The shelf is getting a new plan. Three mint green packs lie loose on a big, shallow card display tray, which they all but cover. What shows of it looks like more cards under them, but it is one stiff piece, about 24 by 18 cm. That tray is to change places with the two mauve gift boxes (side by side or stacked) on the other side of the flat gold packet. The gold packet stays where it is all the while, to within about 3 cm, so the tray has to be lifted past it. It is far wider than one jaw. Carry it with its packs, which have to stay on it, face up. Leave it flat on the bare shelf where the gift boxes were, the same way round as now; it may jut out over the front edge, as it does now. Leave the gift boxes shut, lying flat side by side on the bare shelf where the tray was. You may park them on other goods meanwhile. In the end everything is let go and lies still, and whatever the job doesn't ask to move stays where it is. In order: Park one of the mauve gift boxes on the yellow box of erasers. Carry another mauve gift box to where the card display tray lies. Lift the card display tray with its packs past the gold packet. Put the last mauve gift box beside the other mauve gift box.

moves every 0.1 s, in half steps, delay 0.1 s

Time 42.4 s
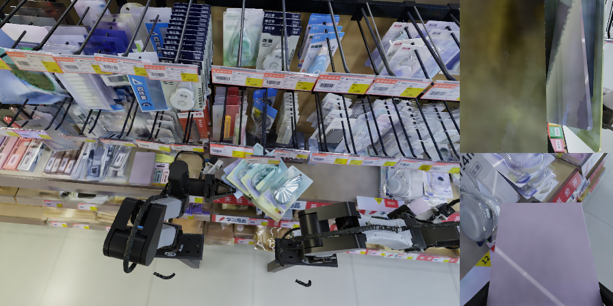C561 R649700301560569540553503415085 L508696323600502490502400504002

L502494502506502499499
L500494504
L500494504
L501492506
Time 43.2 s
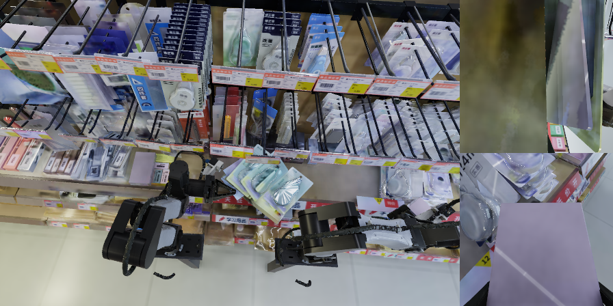C561 R649700301560569540553503415085 L508696322599502489502400503002

L501492506
L500492504
L500494504
L500494504
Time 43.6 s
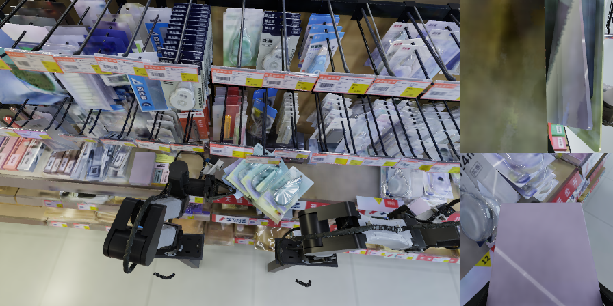C561 R649700301560569540553503415085 L508696322599501489502400502002

L501494506
R473510495498490502500 L502502502498498502499
R445520489498478502500 L502510500490496505499
R437520490498476502500 L502512500490496505499
R422526508500466504500 L500518498489496507499
R414528525502458504500 L497524494487496509499
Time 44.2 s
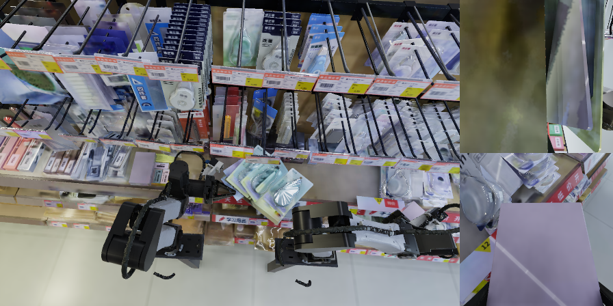C561 R642702297559569543559500419085 L508697321599502489503400507002

R418530528503460506500 L497522494489496509499
R418530540503460508500 L497516494493496509499
R419528552503456506500 L495510494495496509499
R418530566503454508500 L491504493499496508499
